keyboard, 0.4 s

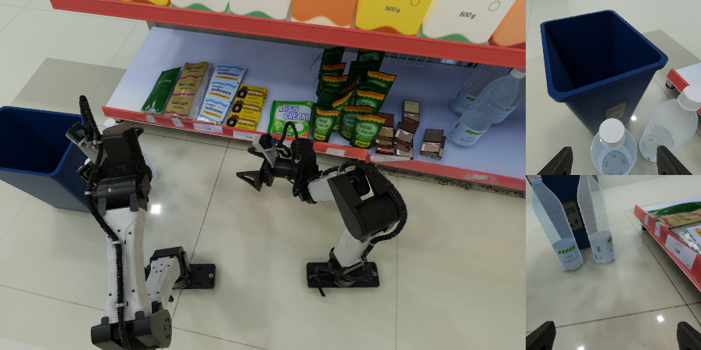R -61 801 488, -95 16 28, 30 16 94, 94. L -400 629 395, -77 41 48, 54 3 84, 64. Camera 961, -1 87 49, 100 2 0

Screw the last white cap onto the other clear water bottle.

R> x1 L> r1 i1 q1 j2
